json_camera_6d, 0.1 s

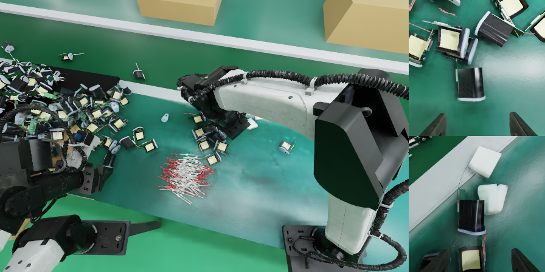R 99 -40 570, 42 13 90, 57 73 -37, 60. L -303 94 511, 12 -6 99, 97 21 -11, 61. Camera 557, -1 -41 -91
{"right": {"position": [0.099, -0.040, 0.570], "rotation": [0.707, -0.667, -0.234, 0.570, 0.734, -0.370], "gripper": 0.060}, "left": {"position": [-0.303, 0.094, 0.511], "rotation": [0.200, -0.976, -0.089, 0.972, 0.209, -0.108], "gripper": 0.061}}

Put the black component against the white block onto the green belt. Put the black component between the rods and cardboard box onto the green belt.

{"right": {"position": [0.108, -0.041, 0.600], "rotation": [0.724, -0.647, -0.239, 0.555, 0.753, -0.354], "gripper": 0.060}, "left": {"position": [-0.305, 0.088, 0.540], "rotation": [0.152, -0.985, -0.084, 0.984, 0.158, -0.077], "gripper": 0.061}}
